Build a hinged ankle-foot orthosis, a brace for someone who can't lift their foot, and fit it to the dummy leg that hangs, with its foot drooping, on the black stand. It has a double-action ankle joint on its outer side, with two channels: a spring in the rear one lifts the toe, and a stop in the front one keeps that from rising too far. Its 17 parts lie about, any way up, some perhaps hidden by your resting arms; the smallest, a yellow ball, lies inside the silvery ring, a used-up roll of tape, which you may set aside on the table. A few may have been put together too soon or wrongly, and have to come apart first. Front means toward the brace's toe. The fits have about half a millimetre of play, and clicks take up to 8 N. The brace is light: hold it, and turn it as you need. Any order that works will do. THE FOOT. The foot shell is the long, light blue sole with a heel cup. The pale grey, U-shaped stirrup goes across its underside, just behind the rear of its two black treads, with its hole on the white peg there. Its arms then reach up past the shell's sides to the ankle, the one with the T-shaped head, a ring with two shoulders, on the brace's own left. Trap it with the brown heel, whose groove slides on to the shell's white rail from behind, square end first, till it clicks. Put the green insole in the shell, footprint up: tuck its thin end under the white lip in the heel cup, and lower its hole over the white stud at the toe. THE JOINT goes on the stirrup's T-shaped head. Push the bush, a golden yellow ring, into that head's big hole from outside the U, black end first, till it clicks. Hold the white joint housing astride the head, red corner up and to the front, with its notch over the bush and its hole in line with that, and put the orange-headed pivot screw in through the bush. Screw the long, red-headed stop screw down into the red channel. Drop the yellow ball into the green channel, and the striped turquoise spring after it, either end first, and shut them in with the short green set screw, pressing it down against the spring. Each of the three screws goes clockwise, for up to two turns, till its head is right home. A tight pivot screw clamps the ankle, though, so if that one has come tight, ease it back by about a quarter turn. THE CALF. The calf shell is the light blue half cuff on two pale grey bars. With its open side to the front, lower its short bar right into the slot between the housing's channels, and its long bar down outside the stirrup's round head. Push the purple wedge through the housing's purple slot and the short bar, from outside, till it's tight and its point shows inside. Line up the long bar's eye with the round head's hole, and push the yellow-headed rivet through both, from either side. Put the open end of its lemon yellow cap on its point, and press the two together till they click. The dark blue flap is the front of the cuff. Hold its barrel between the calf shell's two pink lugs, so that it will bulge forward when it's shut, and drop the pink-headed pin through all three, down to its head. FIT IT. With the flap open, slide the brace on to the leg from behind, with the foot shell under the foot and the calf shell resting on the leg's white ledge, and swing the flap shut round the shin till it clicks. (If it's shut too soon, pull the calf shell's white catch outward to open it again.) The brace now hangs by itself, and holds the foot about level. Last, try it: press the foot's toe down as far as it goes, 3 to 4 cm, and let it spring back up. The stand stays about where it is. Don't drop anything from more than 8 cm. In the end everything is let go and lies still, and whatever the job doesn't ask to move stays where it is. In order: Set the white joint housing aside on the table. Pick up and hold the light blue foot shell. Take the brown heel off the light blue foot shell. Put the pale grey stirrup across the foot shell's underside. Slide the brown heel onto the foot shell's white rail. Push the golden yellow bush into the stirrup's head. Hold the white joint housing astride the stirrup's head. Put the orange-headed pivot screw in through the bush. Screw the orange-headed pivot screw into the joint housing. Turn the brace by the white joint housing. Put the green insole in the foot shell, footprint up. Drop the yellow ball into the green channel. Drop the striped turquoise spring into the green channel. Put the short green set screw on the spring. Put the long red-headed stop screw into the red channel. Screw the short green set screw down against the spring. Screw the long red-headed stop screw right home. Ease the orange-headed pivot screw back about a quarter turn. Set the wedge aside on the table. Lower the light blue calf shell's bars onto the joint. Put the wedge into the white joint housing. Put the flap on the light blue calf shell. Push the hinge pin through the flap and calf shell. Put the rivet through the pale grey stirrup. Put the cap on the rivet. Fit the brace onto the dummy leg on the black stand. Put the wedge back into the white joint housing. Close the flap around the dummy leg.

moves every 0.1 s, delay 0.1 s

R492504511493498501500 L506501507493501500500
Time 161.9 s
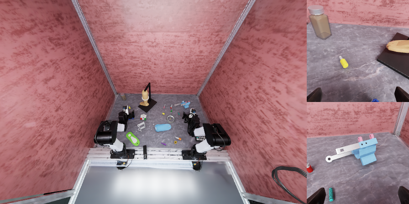C549 R596693379511522597599501489094 L437696386505534594600492497094

R484507522485496501500 L512501515486503500500
R478504529479494502500 L517495518481504501500
R473499529477493502500 L517489516478504501500
R473500515473493502500 L516490502475503502500
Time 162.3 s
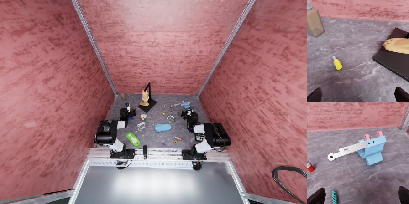C549 R591693388506535594600500493094 L442694392509546588599491494094

R473504504469493501500 L516494491472503503500
R473499490467493500500 L515492479470503504500
R474492481467494500500 L514488471470504504500
R476484468467494500500 L512480462470504505500
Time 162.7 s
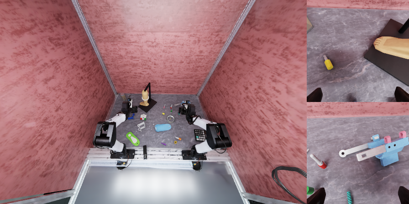C549 R583691392500558581600500500094 L447689392511565575599492492094

R478479459467494499500 L511475454470504506500
R482474446466494498500 L509471444470504507500
R484470437466495497500 L506470436470505507500
R489467427467495497500 L501470429471504508500
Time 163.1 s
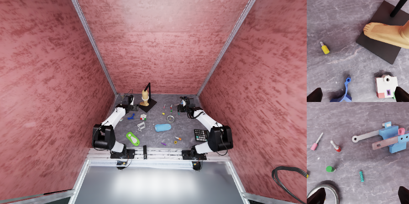C549 R576681383495578563600501507094 L452678382511582557599495489094

R494466420468495496500 L498469425472504508500
R499475429473497497500 L497477436477504507500
R501484443479498497500 L495485449482503506500
R502492456484499498500 L494494461487502505500
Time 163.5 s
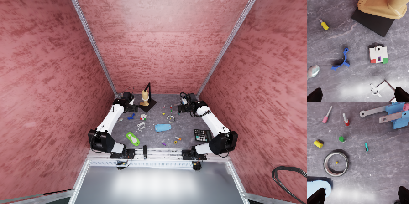C549 R573671367495590544599500511094 L452668367508591540599497486094

R501494467488499498500 L495495470490502504500
R500490475492499499500 L496491477494502503500
R499487480495499500500 L497488482496502502500
R499487483496499500500 L498487484497502502500
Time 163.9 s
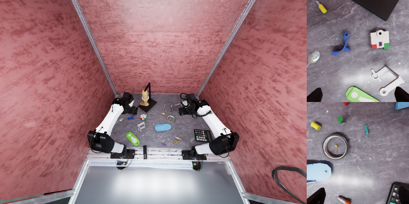C549 R574671360497594535599500511094 L451669362506594532599498486094

R499487483496499500500 L498488485497502502500
R498487484497499500500 L499489485497502502500
R498489486 L498491487498502502500
R498490489 L498492489
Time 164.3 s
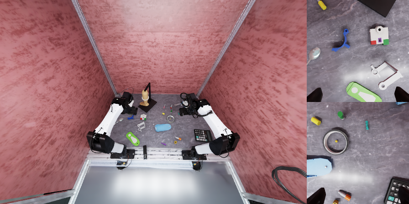C549 R574670358497595532599500512094 L452667360506595530599498485094

R499491491 L498492491
R499490492 L498492492
R499491493 L498492493
R499491493 L499493494
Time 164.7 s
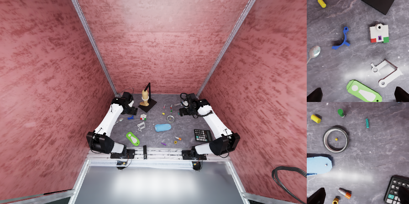C549 R574669357497595531599499512094 L451666359506595529599499484094

R499492494 L499496496
R499495495 L499499498
R499499497
hold
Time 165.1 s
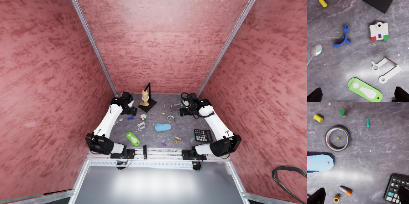C549 R573667355496595531599500512094 L451665357505595529599500483094

hold
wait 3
L507513505500498500488
L515525509499497500488
L521537512499496500493
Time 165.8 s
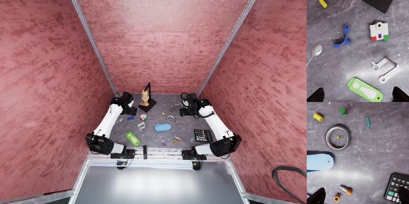C549 R573667355496595531599500512094 L453666358505595530598500483083

L523546514498495499500
L521545516498494499500
L521543517500493499500
L522542518501493499500
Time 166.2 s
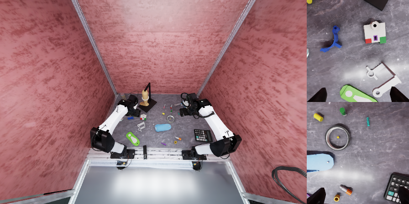C549 R573667355496595531599500512094 L460678361504596527599500484082

L521541516500493499500
L521542516500493499500
L519540514500493499500
L517537511500494500500
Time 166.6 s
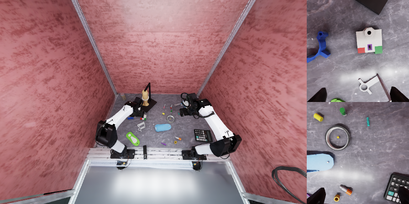C549 R573667355496595531599500512094 L467690364503596527599500487082

L514532509500494500500
L511528508500495500500
L508525505500495500500
L505523503499496500500
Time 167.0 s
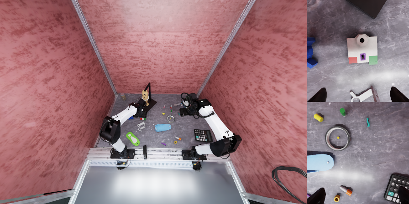C549 R573667355496595531599500512094 L471696368503596528599499490082

L504521501498496501500
L503520500498496501500
L503520499498497501500
L503519499498497501500
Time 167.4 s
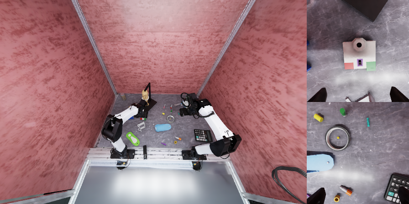C549 R573667355496595531599500512094 L473699369503596528600499492082

L503519498498497501500
L501518497498497501500
L500516496498498501500
L498514495498498501500
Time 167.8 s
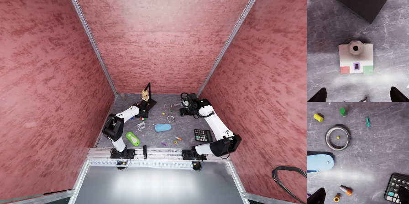C549 R573667355496595531599500512094 L474700370503596528600499492082

L498513495497498501500
L497513494497498502500
L497513494497498502500
L498512494497498502500
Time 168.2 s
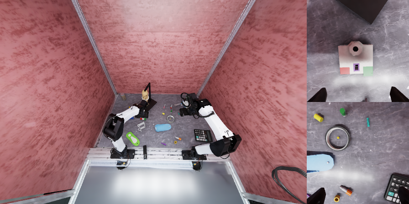C549 R573667355496595531599500512094 L474702369503596528600499493082

L499508496
L500502499
hold
hold
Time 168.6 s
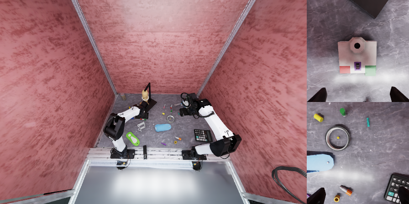C549 R573667355496595531599500512094 L474704368501597526600500494082

hold
L499510503
L498518506500499500500
L498519506
L498519507
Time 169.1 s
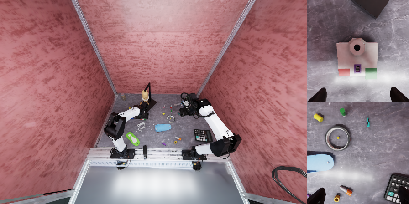C549 R573667355496595531599500512094 L474708369501597525600501495082

L499514509
L499513509
L498513508
L497509506
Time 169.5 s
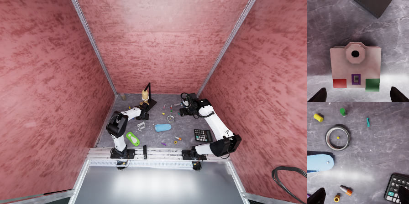C549 R573667355496595531599500512094 L474713370501597526600501495082

L497508506
L497508506
L496509505
L496510504
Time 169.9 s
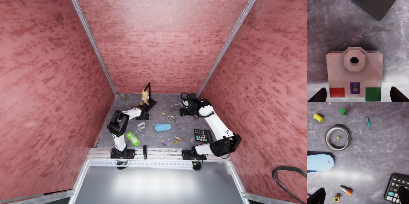C549 R573667355496595531599500512094 L475715371501596526600500495082

L496508504
L497505504
L497503503
L496501502
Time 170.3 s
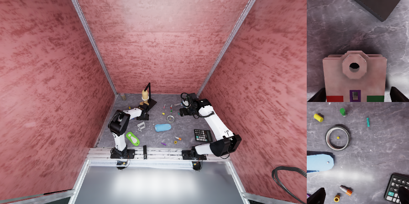C549 R573667355496595531599500512094 L475717372501596526600500495082

L496501502
L496501501
L496501501
L496501501
L498501500
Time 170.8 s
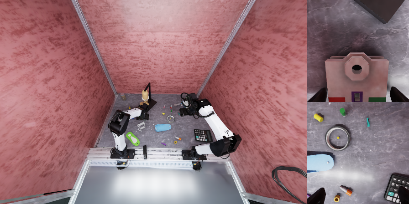C549 R573667355496595531599500512094 L474717372501596527600500496082

hold
hold
hold
L501501500500500499460
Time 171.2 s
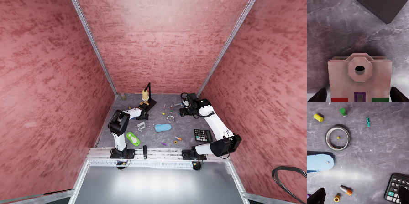C549 R573667355496595531599500512094 L473717372501596526600501495082

L501501500500500499460
L501500500500500499460
L501500499500500499460
L501500499500500499460
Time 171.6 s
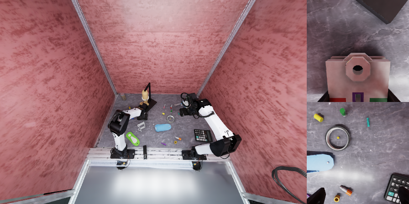C549 R573667355496595531599500512094 L473717372501596526600500495063

L501500499500500499460
hold
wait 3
R491504509502503506488 L503487498500500498490
R482509518504506512488 L505474497499500495490
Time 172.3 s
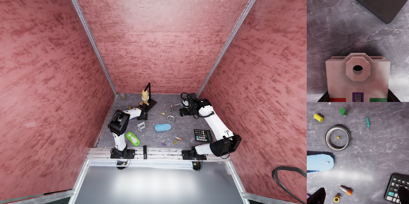C549 R573667356496595532599501512089 L473717372501596526600500495063

R473512526506509519494 L512466493498500487490
R468513531508510522500 L519458490498500480490
R465509534510511525500 L526453491499500475490
R464505535511510526500 L530454491499500472490
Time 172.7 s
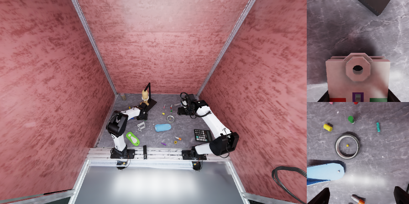C549 R566674362483592536599517503083 L476711369513596523599487495063

R463501535510510528500 L531457488498501471490
R462499534510509528500 L531459486497501470490
R462497531509508529500 L531460484496501469490
R462495528509507530500 L532459484496501469490
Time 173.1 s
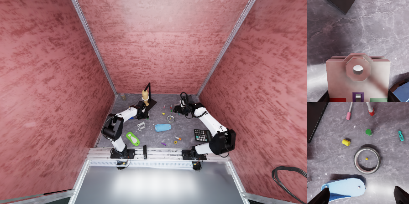C549 R556678369467583544592539494083 L483702366538591519593462496063

R463492526509505530500 L533458485497501468490
R464490524508504531500 L534456487498501468490
R464487521508503531500 L534454488499501467490
R465484518507501531500 L534452489499501466490
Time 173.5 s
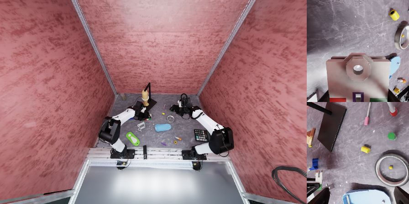C549 R547681374450571549578562490083 L491696360560579514580440500063

R465481513507500531500 L534450488500502466490
R467479510506498532500 L535448488500503466490
R468478504505496532500 L535446488500503466490
R470476500505495531500 L535445488501503465490
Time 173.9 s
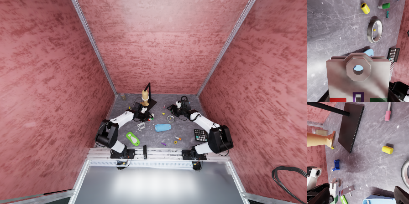C549 R539681375433555550558581489083 L498688356578561512561421505063

R472474494505493530500 L534444487501504465490
R474473489505491530500 L535442486502505465490
R476472483504488529500 L535439488503505464490
R479472478503487529500 L533437487503504464490
